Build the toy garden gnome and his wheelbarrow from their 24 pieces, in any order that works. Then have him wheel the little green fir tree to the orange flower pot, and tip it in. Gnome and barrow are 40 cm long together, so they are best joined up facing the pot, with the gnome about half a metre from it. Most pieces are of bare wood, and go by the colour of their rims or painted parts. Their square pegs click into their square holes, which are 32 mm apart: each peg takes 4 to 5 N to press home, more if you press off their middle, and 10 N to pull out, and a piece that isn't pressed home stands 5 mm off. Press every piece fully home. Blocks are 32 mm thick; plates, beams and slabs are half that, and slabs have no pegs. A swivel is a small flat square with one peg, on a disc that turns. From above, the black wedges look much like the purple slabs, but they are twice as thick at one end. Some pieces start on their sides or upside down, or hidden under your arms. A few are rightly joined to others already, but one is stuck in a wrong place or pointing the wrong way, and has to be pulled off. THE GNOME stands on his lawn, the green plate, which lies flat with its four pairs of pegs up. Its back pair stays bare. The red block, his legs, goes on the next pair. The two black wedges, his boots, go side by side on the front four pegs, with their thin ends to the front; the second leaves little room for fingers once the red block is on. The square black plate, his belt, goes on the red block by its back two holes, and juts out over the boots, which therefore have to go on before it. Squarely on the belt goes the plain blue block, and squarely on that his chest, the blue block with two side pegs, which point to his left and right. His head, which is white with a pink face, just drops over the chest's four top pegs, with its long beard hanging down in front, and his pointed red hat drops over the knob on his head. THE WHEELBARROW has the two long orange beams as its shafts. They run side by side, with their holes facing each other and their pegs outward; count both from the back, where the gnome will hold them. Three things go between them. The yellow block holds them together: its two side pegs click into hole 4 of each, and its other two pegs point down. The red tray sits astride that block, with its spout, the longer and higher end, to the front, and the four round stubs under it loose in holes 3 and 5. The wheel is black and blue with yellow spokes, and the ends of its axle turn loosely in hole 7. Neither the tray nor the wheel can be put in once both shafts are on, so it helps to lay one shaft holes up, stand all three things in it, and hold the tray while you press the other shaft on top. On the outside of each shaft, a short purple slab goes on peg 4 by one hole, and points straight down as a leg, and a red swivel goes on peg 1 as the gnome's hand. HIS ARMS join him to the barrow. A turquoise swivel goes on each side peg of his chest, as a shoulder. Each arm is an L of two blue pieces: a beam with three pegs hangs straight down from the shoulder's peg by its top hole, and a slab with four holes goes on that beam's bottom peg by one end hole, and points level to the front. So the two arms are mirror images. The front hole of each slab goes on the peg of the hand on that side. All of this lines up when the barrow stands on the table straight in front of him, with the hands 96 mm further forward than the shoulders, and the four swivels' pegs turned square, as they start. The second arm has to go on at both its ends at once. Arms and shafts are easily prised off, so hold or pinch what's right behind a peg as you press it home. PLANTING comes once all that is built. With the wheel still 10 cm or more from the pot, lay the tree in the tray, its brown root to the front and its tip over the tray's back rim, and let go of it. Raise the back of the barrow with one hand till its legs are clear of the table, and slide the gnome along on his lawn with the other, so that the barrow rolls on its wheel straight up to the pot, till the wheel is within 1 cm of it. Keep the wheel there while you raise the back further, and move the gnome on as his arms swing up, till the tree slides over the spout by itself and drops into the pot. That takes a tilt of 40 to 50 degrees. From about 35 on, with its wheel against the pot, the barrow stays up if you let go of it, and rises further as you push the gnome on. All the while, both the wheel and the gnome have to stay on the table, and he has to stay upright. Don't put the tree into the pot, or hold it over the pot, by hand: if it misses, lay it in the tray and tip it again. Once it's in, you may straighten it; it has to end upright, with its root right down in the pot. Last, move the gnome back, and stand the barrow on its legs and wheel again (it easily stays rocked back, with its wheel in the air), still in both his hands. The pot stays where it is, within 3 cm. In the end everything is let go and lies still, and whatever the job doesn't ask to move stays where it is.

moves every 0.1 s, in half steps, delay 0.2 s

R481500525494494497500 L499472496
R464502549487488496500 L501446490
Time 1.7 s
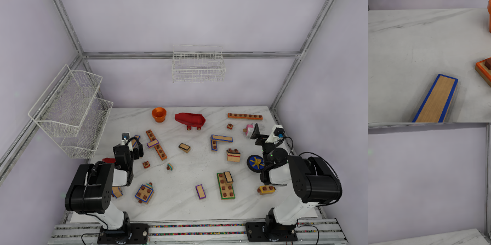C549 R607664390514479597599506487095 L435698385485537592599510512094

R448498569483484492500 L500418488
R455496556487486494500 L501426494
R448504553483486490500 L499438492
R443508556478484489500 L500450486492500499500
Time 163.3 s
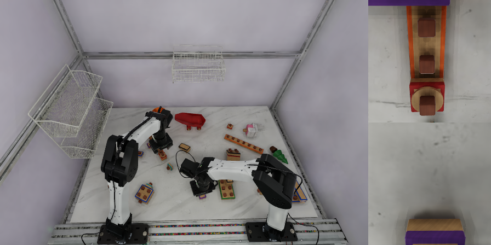C549 R528718328502600500596498529031 L479702375501600502588498548055

R512416561502516504490
R523426570502520502490
R531440571500520500490
R535452568500518500490
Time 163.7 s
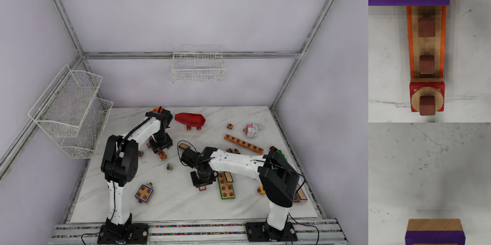C549 R528708336500600501598499522031 L479702375501600502588498548055

R537460570500518498490
R526476545498512498490
R526480545498512496490
R533482550498514496490
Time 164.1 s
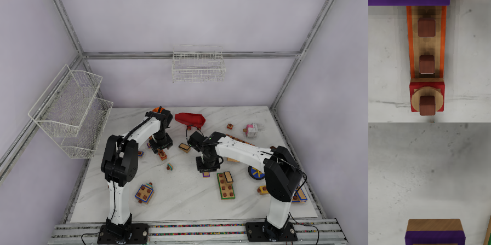C549 R533701349499600502600501509031 L479702375501600502588498548055

R538476564500518498490
R531480550500514500490
R536482548500512500490
R541484549500512498490
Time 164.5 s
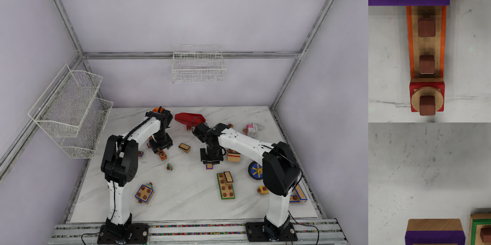C549 R539699358500600502600500500031 L479702375501600502588498548055

R546482561500516498490
R534484546500512500490
R540486545500514500490
R546488543500514498490
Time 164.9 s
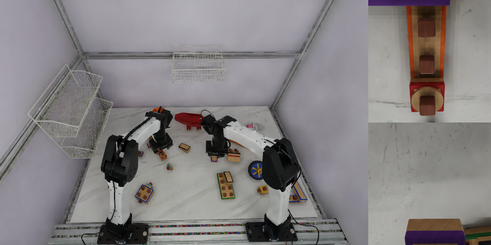C549 R546698366500600502600500491031 L479702375501600502588498548055

R553488554500516498490
R542490541500512500490
R546492541500512500490
R551494540500514498490
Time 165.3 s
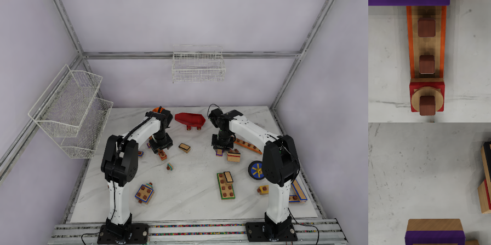C549 R554697374501600502598500482031 L479702375501600502588498548055

R559494549500516500490
R545494537500512500490
R551496534500512500490
R553496534500512500490
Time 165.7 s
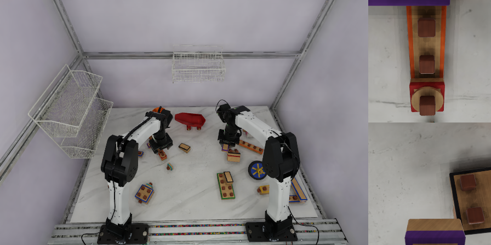C549 R563698381501600501596499473031 L479702375501600502588498548055

R564498540502514500490
R547498532502512500490
R554500529500512500490
R556502531502512500490
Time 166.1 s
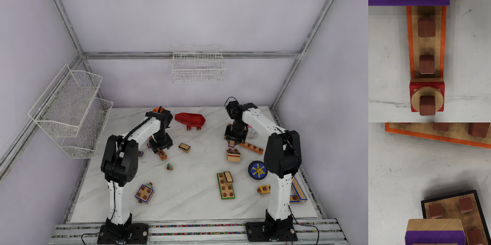C549 R572699386501600501594499465031 L479702375501600502588498548055

R561504533502514500490
R550504526502512500490
R542508525502510500490
R531510522502506500490
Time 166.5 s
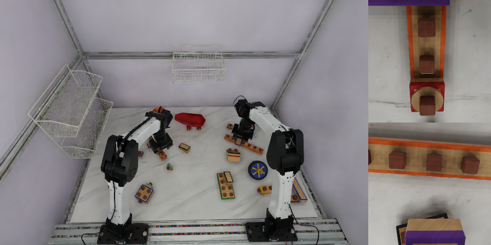C549 R582700389501600500591499458031 L479702375501600502588498548055

R525512521504504499490
R523512521504504499490
R519506520506504499490
R514510516
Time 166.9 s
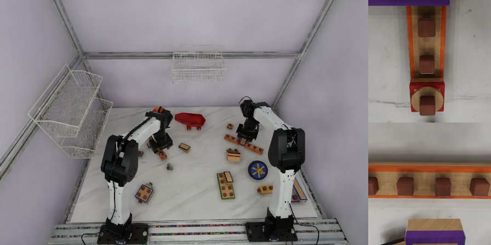C549 R588703391501600499589498454031 L479702375501600502588498548055

R508514513
R503518510
R505522505
R507524505
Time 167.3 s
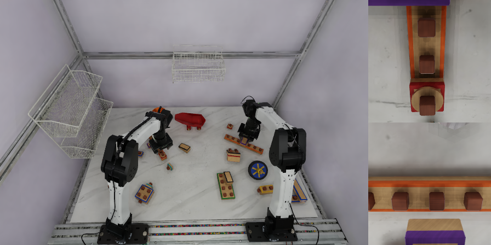C549 R590704393501600501588499452031 L479702375501600502588498548055

R507520505
R505514505
R503510506
R501506504
